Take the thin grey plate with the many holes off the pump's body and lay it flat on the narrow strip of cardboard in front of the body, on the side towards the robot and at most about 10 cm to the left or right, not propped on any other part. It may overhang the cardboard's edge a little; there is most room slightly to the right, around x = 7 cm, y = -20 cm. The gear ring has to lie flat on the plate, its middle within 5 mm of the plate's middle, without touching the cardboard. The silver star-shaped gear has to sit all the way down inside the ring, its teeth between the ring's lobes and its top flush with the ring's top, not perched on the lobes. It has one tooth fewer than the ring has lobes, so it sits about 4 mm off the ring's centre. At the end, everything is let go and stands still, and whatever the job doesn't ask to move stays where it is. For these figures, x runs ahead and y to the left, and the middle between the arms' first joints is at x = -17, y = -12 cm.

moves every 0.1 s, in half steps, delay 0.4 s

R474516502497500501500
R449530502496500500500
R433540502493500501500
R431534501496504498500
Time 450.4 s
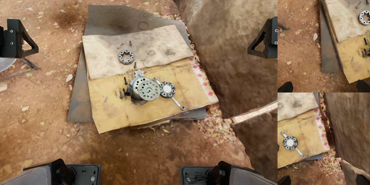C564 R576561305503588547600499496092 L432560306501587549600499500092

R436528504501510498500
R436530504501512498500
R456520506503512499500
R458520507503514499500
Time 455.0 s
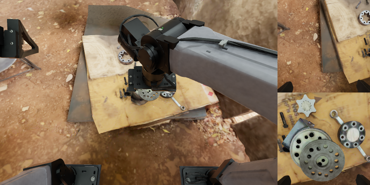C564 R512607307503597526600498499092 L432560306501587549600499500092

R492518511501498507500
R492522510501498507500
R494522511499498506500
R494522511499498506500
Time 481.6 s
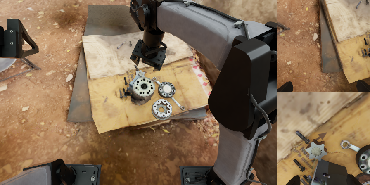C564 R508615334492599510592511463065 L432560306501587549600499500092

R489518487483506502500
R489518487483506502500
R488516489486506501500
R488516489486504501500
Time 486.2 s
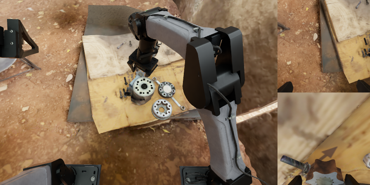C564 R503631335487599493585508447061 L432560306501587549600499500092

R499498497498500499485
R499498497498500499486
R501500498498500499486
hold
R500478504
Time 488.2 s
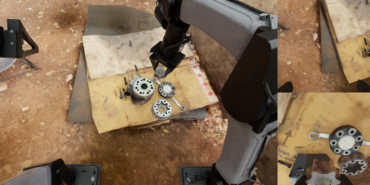C564 R523613323488599488578502437046 L432560306501587549600499500092

R502500433515506506490
R499490456515504506490
R482496470519504508490
R470504475519502508490
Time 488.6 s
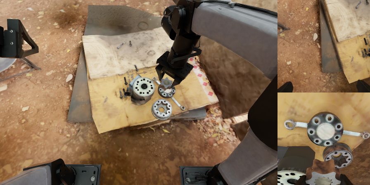C564 R528613312488598487577501437046 L432560306501587549600499500092

R468512467515502506490
R472504476515502506490
R474500493519502508490
R478500502519502508490
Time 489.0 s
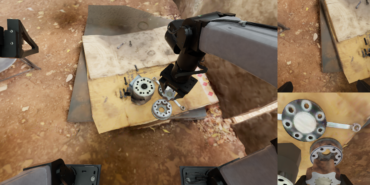C564 R529617302488598487575500434047 L432560306501587549600499500092

R480500503517502507490
R482496504514500508490
R485494506514498508490
R487496507514498508490
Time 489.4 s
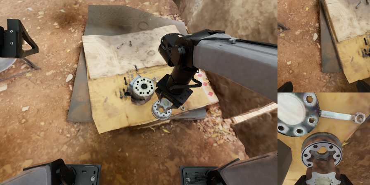C564 R527622296489599487575500433047 L432560306501587549600499500092

R487498507512498507490
R487500507512498507490
R487498507512498507490
R488496505511498506490
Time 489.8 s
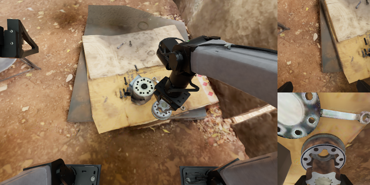C564 R525624296488599489574501433047 L432560306501587549600499500092

R489492503509498505490
R488488505509498505490
R489488503509496505490
R489488503509496505490
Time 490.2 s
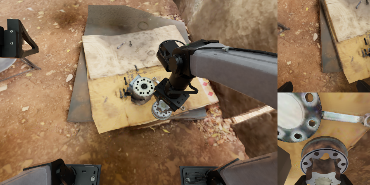C564 R525626296488599490574503432047 L432560306501587549600499500092

R489488503509496505490
R490490501507496504490
R495488502507498504490
R496488503505500503490
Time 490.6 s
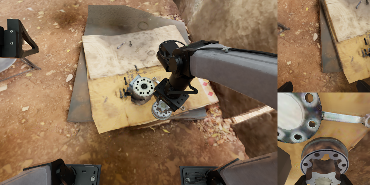C564 R525627297487599491573503432047 L432560306501587549600499500092

R498490504
hold
hold
hold
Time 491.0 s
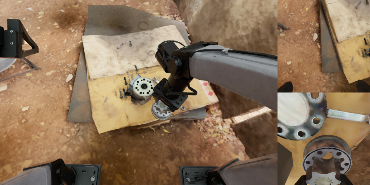C564 R524626297486599493574505433047 L432560306501587549600499500092

R501506498
R505510496500498500490
R507514492
R507512492
R504506497
hold
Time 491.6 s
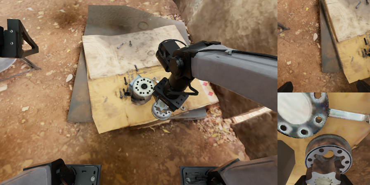C564 R524625297486599494574507433047 L432560306501587549600499500092

hold
hold
R504500500
R504500500
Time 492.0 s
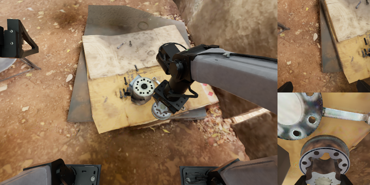C564 R524627296486599493574506433047 L432560306501587549600499500092

R505502498
hold
hold
hold
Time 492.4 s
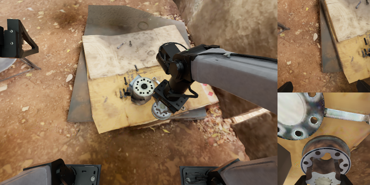C564 R524627296486599494574506433047 L432560306501587549600499500092

hold
R501500503
R503500504
hold
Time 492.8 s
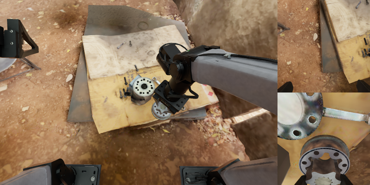C564 R525627295486599494575506434047 L432560306501587549600499500092

hold
hold
hold
hold
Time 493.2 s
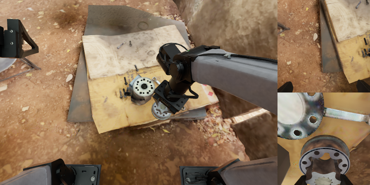C564 R525627295486599494575507435047 L432560306501587549600499500092

R502502501
R500506500498500499490
R500508500
R501510498496500498490
R501510498
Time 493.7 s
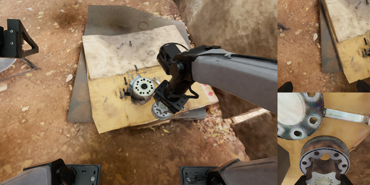C564 R525627296486599494575507434047 L432560306501587549600499500092

R501512498495500497490
R501512498495500497490
R501512498495500497490
R501514498495500497490
R500518500495500497490
R499518502498500499490
R497514505502500501490
R500510504
R500510500
R501510498
R501508498
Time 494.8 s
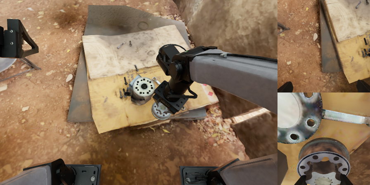C564 R525629296486599493575506434047 L432560306501587549600499500092

R501508498
R501508498
R501506498
R501504498
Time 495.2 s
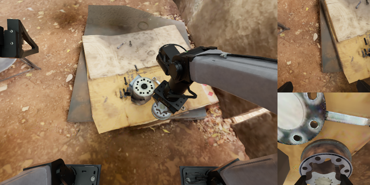C564 R525629296486599493575506435047 L432560306501587549600499500092

R501504498
hold
hold
R501502498499500497514
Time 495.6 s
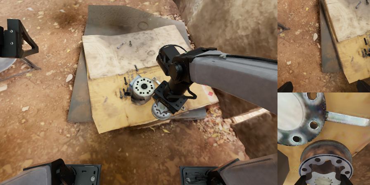C564 R524630296486599494575507435047 L432560306501587549600499500092

R501502498499500497510
R501502498501500498508
hold
hold
hold
